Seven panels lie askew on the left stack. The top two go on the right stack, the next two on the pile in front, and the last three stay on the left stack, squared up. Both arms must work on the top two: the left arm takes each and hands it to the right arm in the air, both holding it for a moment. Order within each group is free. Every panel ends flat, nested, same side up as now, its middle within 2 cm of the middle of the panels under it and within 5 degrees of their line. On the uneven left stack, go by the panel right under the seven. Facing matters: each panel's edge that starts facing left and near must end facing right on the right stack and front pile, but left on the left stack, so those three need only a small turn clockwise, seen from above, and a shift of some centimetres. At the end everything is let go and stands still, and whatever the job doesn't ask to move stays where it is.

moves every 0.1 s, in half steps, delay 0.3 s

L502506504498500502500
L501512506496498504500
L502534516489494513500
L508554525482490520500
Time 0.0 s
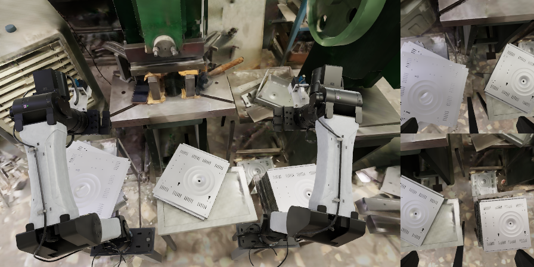C557 R570646352498589545600500504095 L420647348498588547600499506094

L509572533479486528493
L505578537479482534493
L495558530485480531500
L493556529487478535500
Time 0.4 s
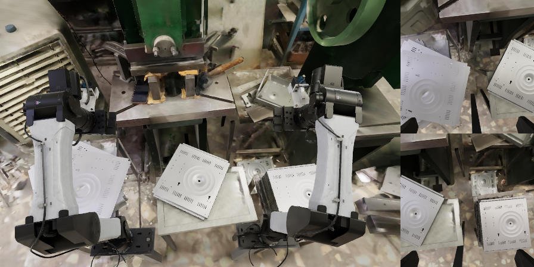C557 R570646352498589545600500504095 L424654351492591540600507504092

L493560528488478537500
L496558522489480535500
L498566518486480537492
L496566518486478539492
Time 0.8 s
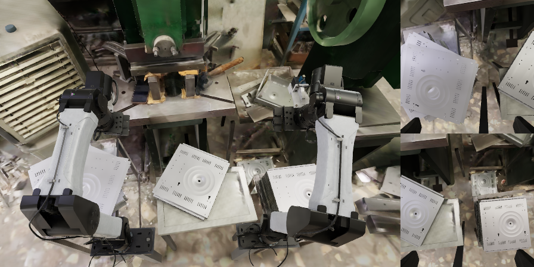C557 R570646352498589545600500504095 L426665356476592530597522508088

L499562514488480537495
L499568512488480537495
L497570508488482539500
L497564506488484539500
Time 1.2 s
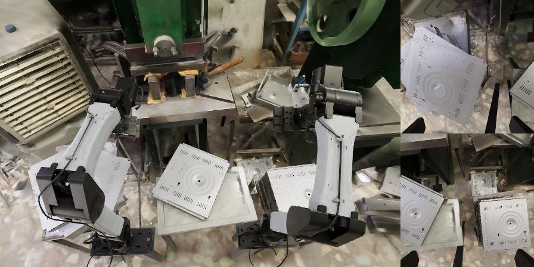C557 R570646352498589545600500504095 L429677360461590520592538510081

L498570502488484541500
L496572498490484541500
L496570496490486541500
L495572493490486543500
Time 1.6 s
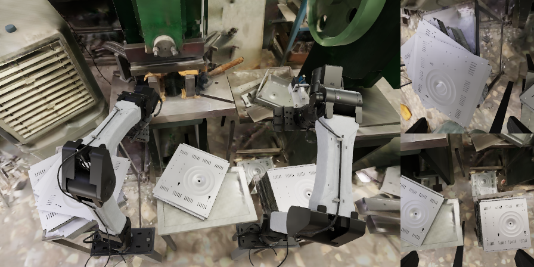C557 R570646352498589545600500504095 L431689362446584511584553512076

L495572491490488543500
L495568489490488543500
L493566487490490541500
L491560487492492543500
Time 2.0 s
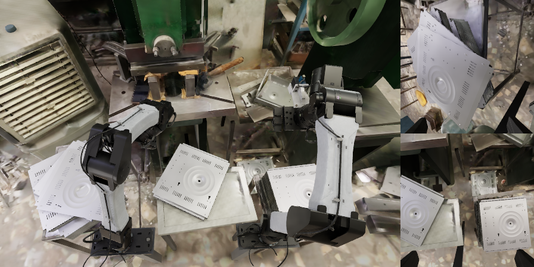C557 R570646352498589545600500504095 L433701362434575503575565512076

L489550489492494541500
L487550487492494541500
L485550485490496541500
L486538483490496537500
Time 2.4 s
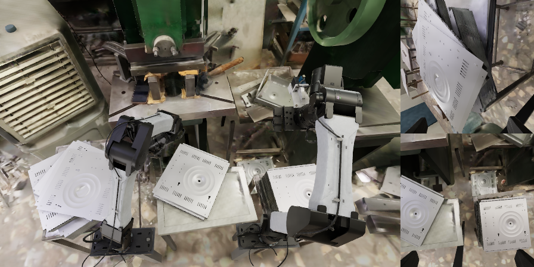C557 R570646352498589545600500504095 L434718360422562494561579511076

L484530480489498535500
L484518482491500531500
L485512485489502529500
L485502487490502525500
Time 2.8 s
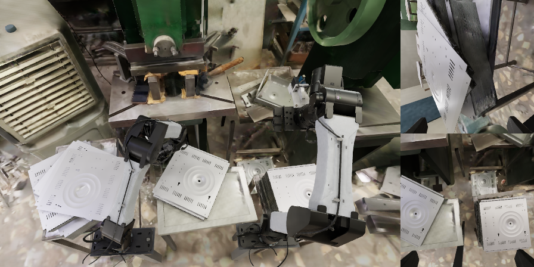C557 R570646352498589545600500504095 L433729359415551489550586511076

L487498487488502523500
L487494487488504521500
L489494487488504521500
L489494485486504521500
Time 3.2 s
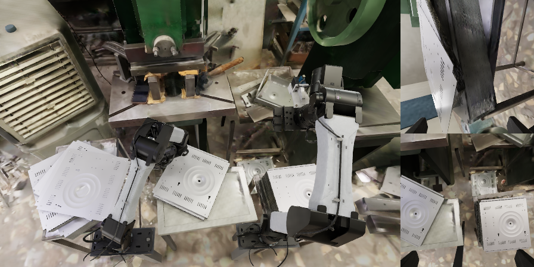C557 R570646352498589545600500504095 L432735357411544487543590511076

L491492489486504519500
L489490489486504519500
L489490487486504517500
L489486487486504517500
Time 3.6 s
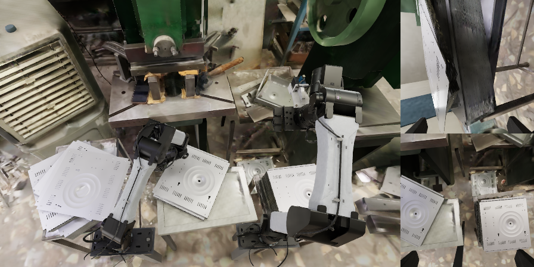C557 R570646352498589545600500504095 L432738356409540487539591511076

L491482489487504515500
L491478491487506515500
L493478493487506513500
L493478491485506513500
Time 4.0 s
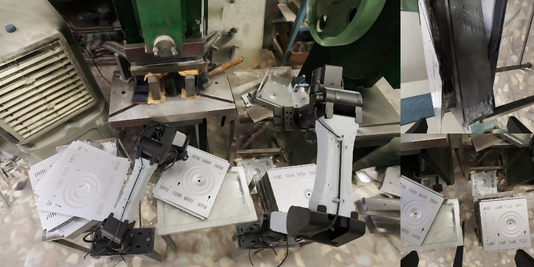C557 R570646352498589545600500504095 L431740356409538486537592511076

L493478491485506513500
L493478491485506513500
L493478491485506513500
L493478491485506513500
L493478491485504513500
L493480491487504511500
L495484491489502509500
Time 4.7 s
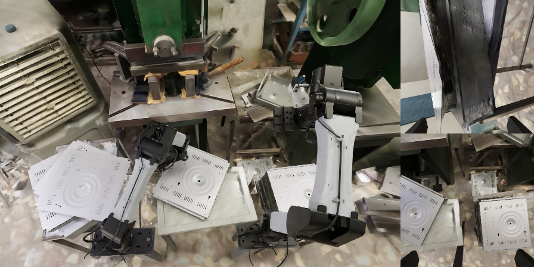C557 R570646352498589545600500504095 L431739356408537487536593511076

L495484491491502507500
L495486491491502507500
L495486491491502505500
L495486491491500505500
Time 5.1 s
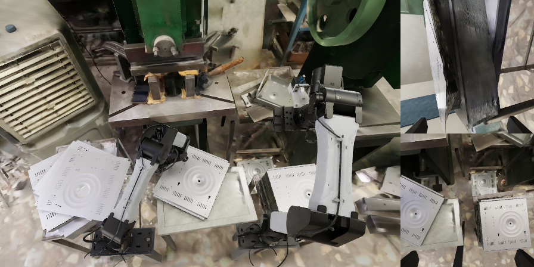C557 R570646352498589545600500504095 L431738356407535487534594508076

L495486491491500505500
L495486491491500505500
L495486491491500505500
L495486491491500505500
L497488494491500505500
L497492494494500503500
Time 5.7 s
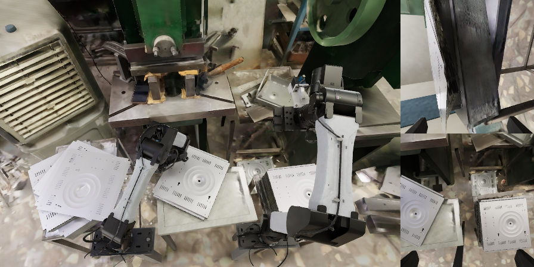C557 R570646352498589545600500504095 L431738356407535487534594508076

L498496496
hold
hold
hold
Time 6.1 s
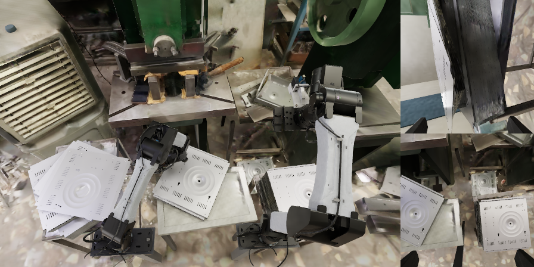C557 R570646352498589545600500504095 L430737355406533486532595505076

L492502499
L484502499
L460504496
L438506492
L418508496
L413502506508502497500
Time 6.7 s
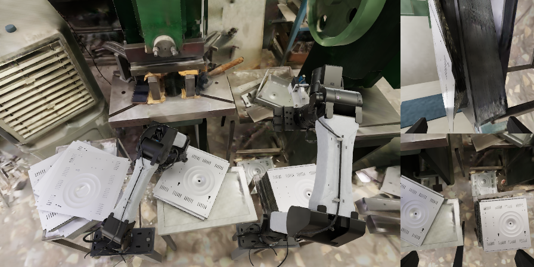C557 R570646352498589545600500504095 L429736354406531486531595503076

L438496520513504493500
L451494528515506493495
L455498528514508495495
L466500523513506495479
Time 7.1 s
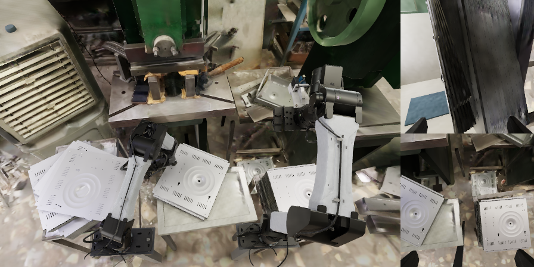C557 R570646352498589545600500504095 L415738349406529482529596499076

L474500522512504497482
L486508523513502495485
L494514520513502495495
L503528510513498491500
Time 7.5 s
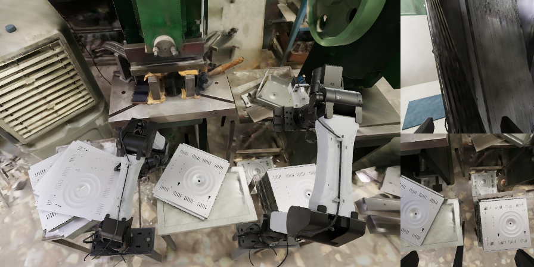C557 R570646352498589545600500504095 L409740350406530484530595499055

L506540503513494489500
L518542498513494489500
L530546497515492487500
L551548493515490487500
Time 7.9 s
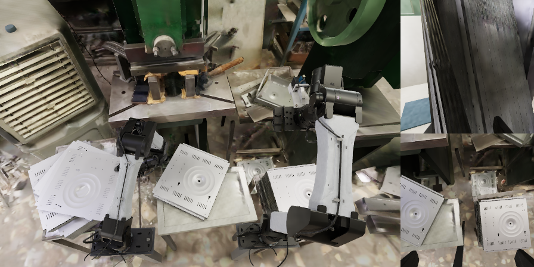C557 R570646352498589545600500504095 L409741351406531485531595501050

L573546493515490487500
L589548490517490486500
L594548485518488484500
L580548479518484482500
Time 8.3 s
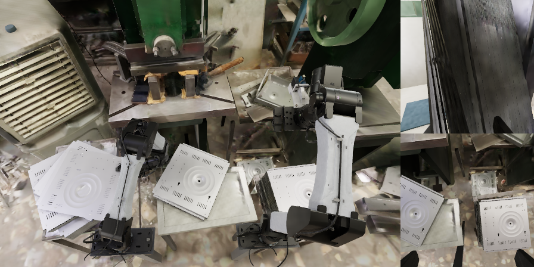C557 R570646352498589545600500504095 L411741351405529487529596501050

L569548476516480481500
L544534478511482485500
L530518481507484489500
L517498486505488490500
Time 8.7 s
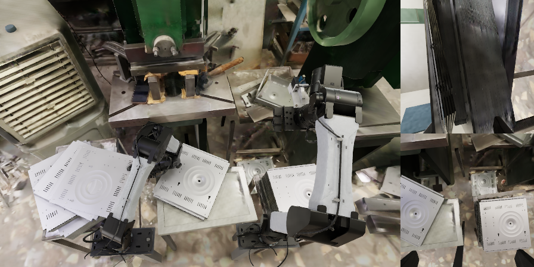C557 R570646352498589545600500504095 L424741352405529491529596502050

L511478489501490494500
L507474493500492496500
L507470495500492496500
L508474499502494496500
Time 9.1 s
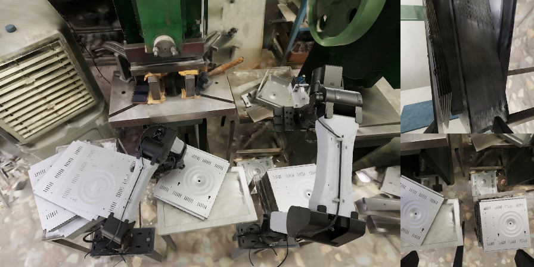C557 R570646352498589545600500504095 L427741351405530489530595503050

L508478501505494494500
L508482501507496495500
L508484503507496493500
L508484503507496495500
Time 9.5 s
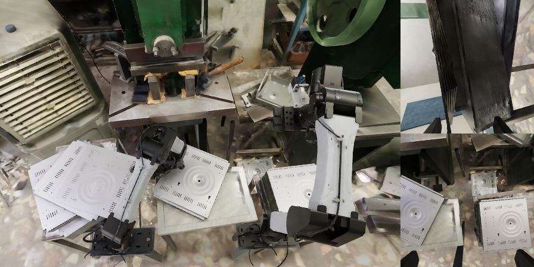C557 R570646352498589545600500504095 L426740350405529488529596501050

L508484503507496495500
L508486503507496495500
L508486503507496495500
L508486503507496495500
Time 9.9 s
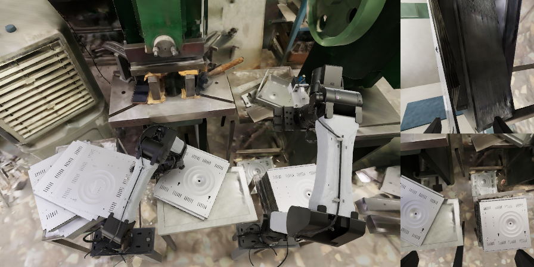C557 R570646352498589545600500504095 L427739350405529488529596501050

L508486503507496495500
L508486503505496494500
L506488503505496494500
L504492500
L502498498
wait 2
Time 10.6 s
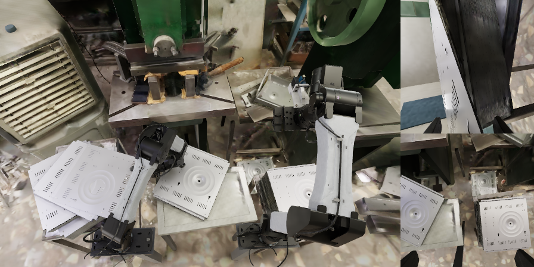C557 R570646352498589545600500504095 L427738350406531487530595504050

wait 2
R498502504500500502500 L496496500
R495506506500500504500 L490496503
R491514515501502512500 L483488506500498496494
R484522523500502518500 L477482512500498496494
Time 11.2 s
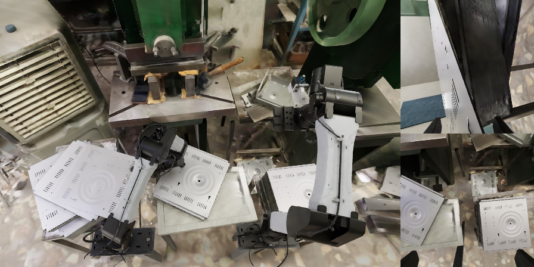C557 R570646352498589545600500504095 L427738350406531487531595504050

R475532534500504526495 L477464512500500496484
R468538541501504532495 L481452512502500498487
R466538545501506536494 L485432513500504502478
R463536547502506540500 L487414513498506504485
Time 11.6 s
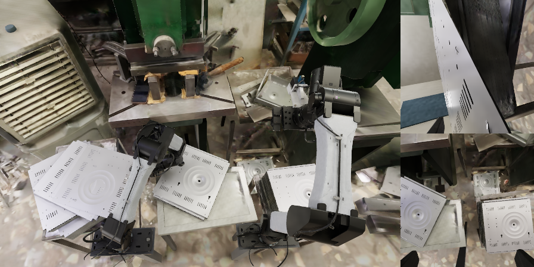C557 R569649354494589545600505504093 L425735350407533485532595504039

R470522537503506530500 L485426509493506505492
R473520534503504530500 L483420506489512509482
R475518532503504528500 L484414504487518513482
R473522532503504530500 L487416505491518511491
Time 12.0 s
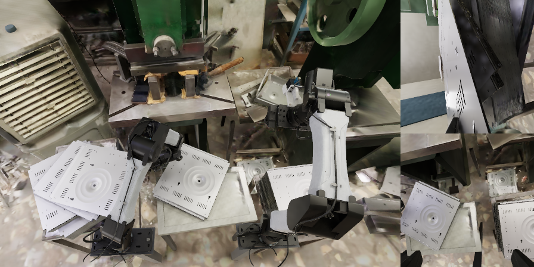C557 R564655360482588543598520501088 L425725351407535485534594507018

R475528532501504530493 L503430514508518501500
R473526534501506532493 L507418513504528504500
R475522534503506530500 L509414511499534508500
R473524536503506532500 L515406513501542508499
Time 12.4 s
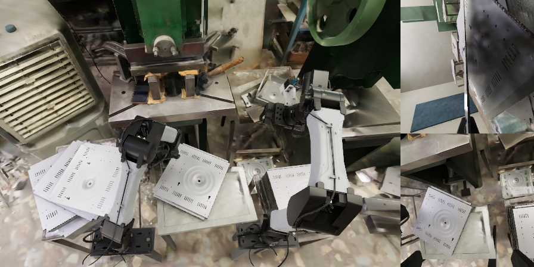C557 R562658364474586544596530499086 L423713350405528488529596496002

R472526538503504534500 L513398515499548510499
R475520534503504530500 L506410517497544512499
R475522536503504532493 L510408519499548512499
R472522538503504534493 L514406519503554512499
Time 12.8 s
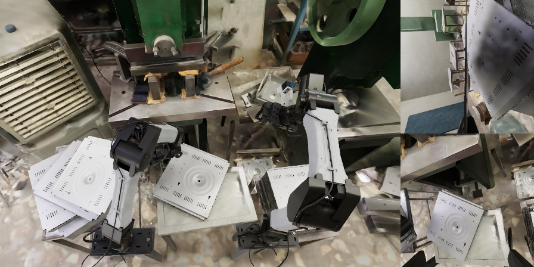C557 R558664368463581545590543496081 L426701348405533501533595498002

R477516530503504530500 L510424517501546514499
R477520532501504532500 L514416519507548513499
R475520536503504534500 L516414520509552515499
R470526539502504540493 L521410514511558515499
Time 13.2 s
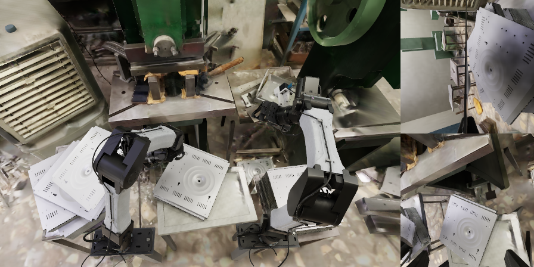C557 R555668373454576546584555493075 L428690346409536519536593495002

R470530541502504542493 L529402517515562513499
R470526541502504544494 L534408525517560514499
R472520544504504545500 L538414528517558516499
R472518542504504545500 L541420532519554516499
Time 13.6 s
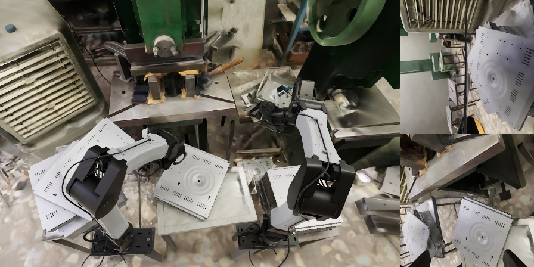C557 R552674378444569546574567490068 L431681344418541539540591490002

R474518542504504545500 L545420532519552514499
R474516540504504543500 L547420535521550510499
R476516538504502543500 L551422537522548504499
R477514536506502543500 L553428537520548498499
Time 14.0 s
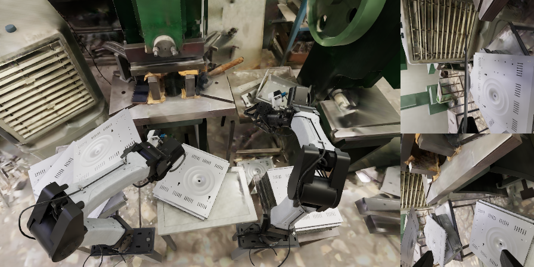C557 R548679382435559548562578487066 L437674344433543560540589481002

R479512534506500545500 L557430537521550494499
R481510532504500545500 L559430538523552490499
R483504531504498543500 L563428538527552486499
R487500529504498541500 L563424540530552485499
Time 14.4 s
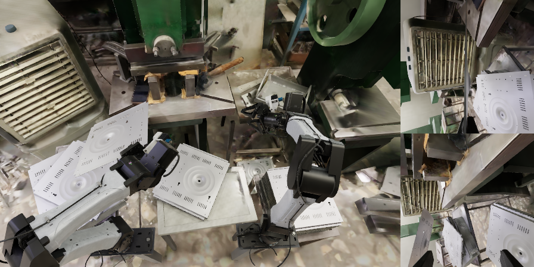C557 R545685388426545550543589483066 L443668346455544577535589470002

R490498525504498539500 L565420540532552481499
R494498522505496537500 L563416540536552479499
R496498520505496537500 L567412540538554477499
R500496516503496534500 L570408543542556478499
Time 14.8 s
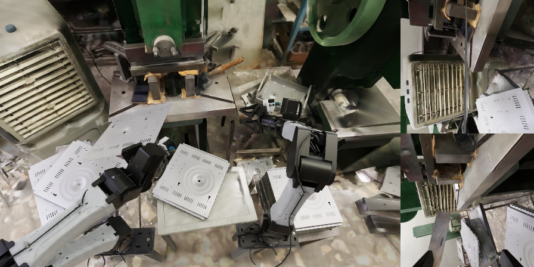C557 R544689392421533551527594481066 L450667346477546586530587461002

R503494512503494532500 L572402543546558478499
R503492508503494528500 L574400547550560479499
R504494504502492526500 L574394549554562479499
R504496498502492524500 L571392553556564481499
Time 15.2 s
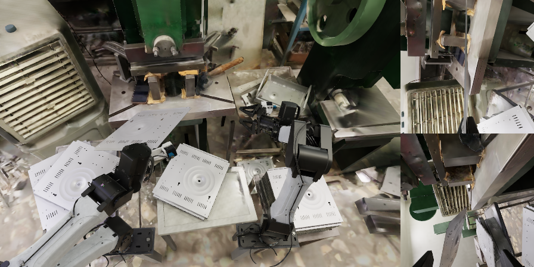C557 R543692396416519551509597479066 L456668348504547588522586453002

R505498494500492520500 L571390557560568484499
R505496492500492516500 L564396562564570486499
R503496490503492512500 L560400564567572488499
R503496490503494508500 L552406565569574490499
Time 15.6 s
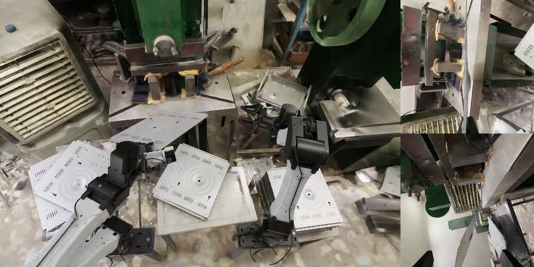C557 R544692398414510550499597478066 L461671351524547585516585449002

R501498490503496506500 L546404567573576491499
R503498492 L536408568579578491499
R503502492 L528414565581578492499
R503506492 L520424562583576494499
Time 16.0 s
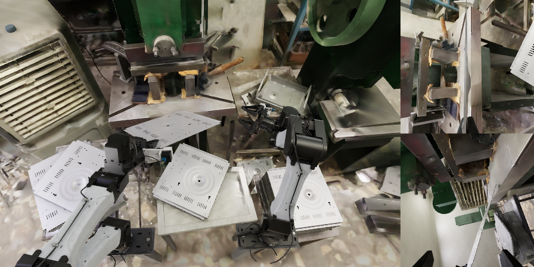C557 R544692398412505548493597477066 L464678359550543575507584447002

R503508494 L515424556585572494499
R503510492 L514410545581560496499
R503510494 L509408537581552498499
R503510494 L507410533576546499499
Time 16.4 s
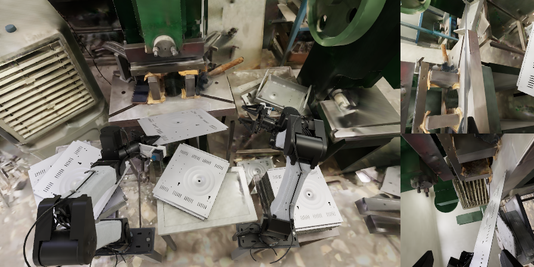C557 R544691398412503547492597478066 L464686367571533562501588452002

R503510494 L501424530570542499499
R503510494 L502432522560532502499
R503510494 L500438516556528501499
R503508494 L500440516554526501499
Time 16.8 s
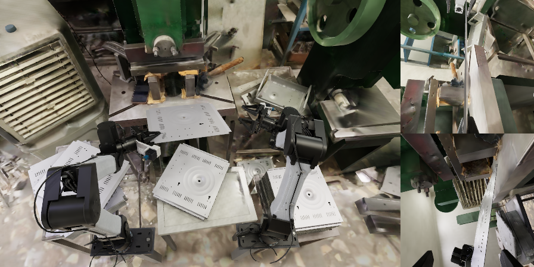C557 R544691398412503547492597478066 L464685370580523555499593462002

R503506494 L498444518552526501499
L494450520550524501499
L497446516548520502499
L497448516548522502499
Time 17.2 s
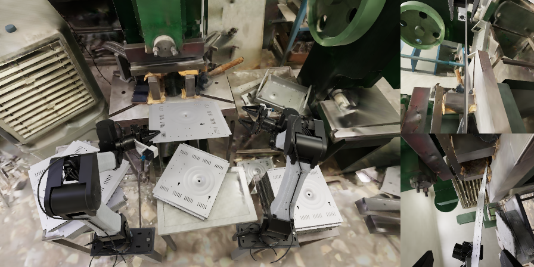C557 R544692397412503547492597478066 L464686371585518550498595468002

L497452514546522502499
L497452514546520502499
L497452512542518502499
L499450510542516502499
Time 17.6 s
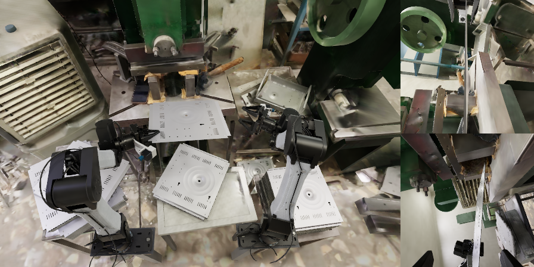C557 R544692397412503547492597478066 L463686372587516547497596472002

L499448510542516502499
L499450510540514502499
L499450510538514502499
L499452510538514502499
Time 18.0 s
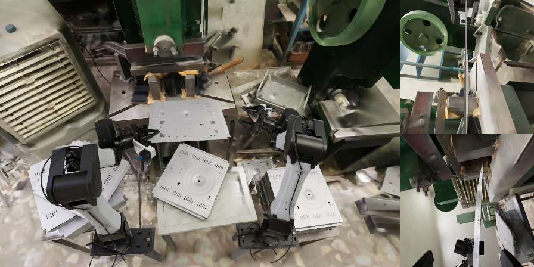C557 R544692397412503547492597478066 L463687372587515546497596474002

L499452508536514501499
L499454508536514501499
L497454508536514501499
L497454510536514501499
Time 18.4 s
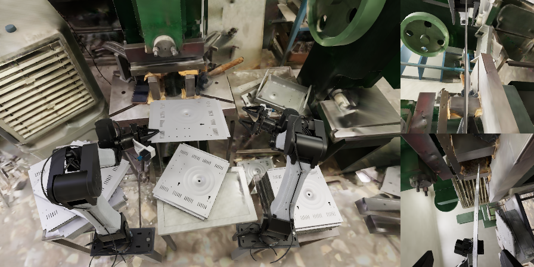C557 R544692397412503547492597478066 L463686373587514546497597475002

L497454510534512501499
L499454510534512501499
L499454510536512503499
L499454510534512503499
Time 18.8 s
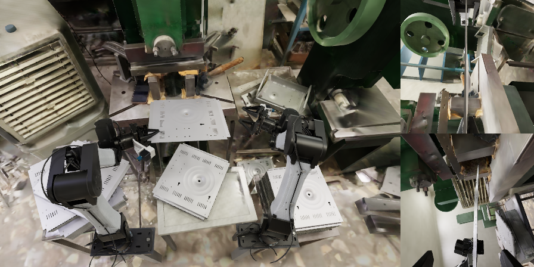C557 R544692397412503547492597478066 L463686372588514546497597475002

L499454510534512503499
L499454510534512501499
L499452510536512501499
L499452510536512501499
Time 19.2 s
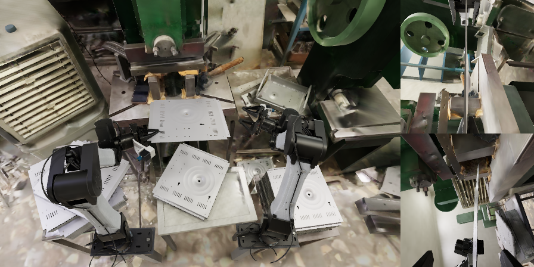C557 R544692397412503547492597478066 L463686372588514546497597475002

L499454510536512503499
L499456508534512503499
L499456508534512503499
L499456508534512503499
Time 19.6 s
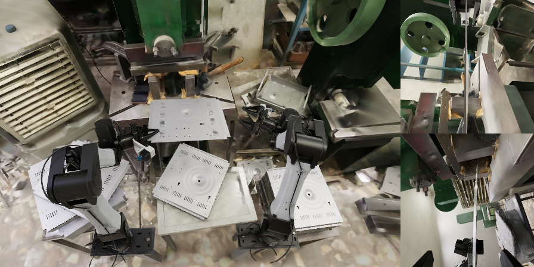C557 R544692397412503547492597478066 L462686373588514546497597476002

L499454508534512503499
L499454508534512503499
L499454510534512501499
L499452510536512501499
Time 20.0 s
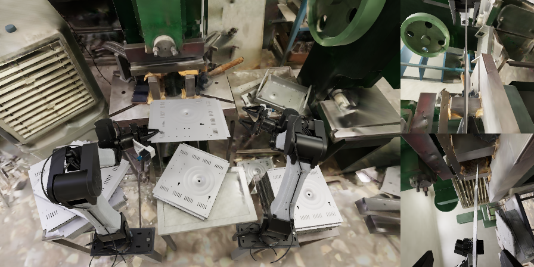C557 R544692397412503547492597478066 L463686373588514546497597476002

L499452510536512501499
L499454508534512503499
L499456508534512503499
L499456508532512503499
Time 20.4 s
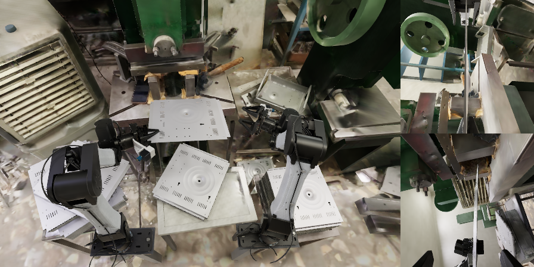C557 R544692397412503547492597478066 L462686373588514546497597476002

L499454508534512503499
L499454510534512503499
L499452510536512503499
L499452510536512501499
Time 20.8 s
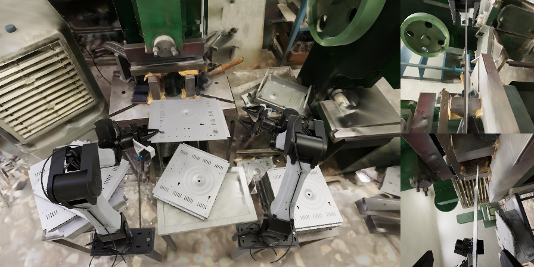C557 R544692397412503547492597478066 L463686372588514546497597475002

L499452510536512501499
R492498501498498498500 L499452510536512501499
R486498501 L499454508534512503499
R464494499498494498500 L499456508534512503499
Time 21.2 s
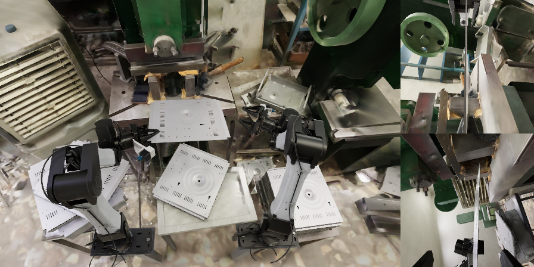C557 R544692397412503547492597478066 L463686373588514546497597476002

R444486499500492498500 L499456508534512503499
R420482495502488498495 L499454508534512503499
R407480489502484498495 L499454510534512503499
R430478491504488498500 L499454510534512501499
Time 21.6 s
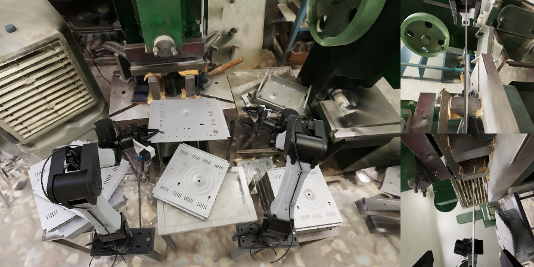C557 R542693396411504545492597476066 L463686373588514546497597476002

R442476493504490498492 L499452510536512501499
R450476493504492498492 L499452510536512503499
R450476493504492498500 L499454510536512503499
R456476494504494498500 L499454508534512503499
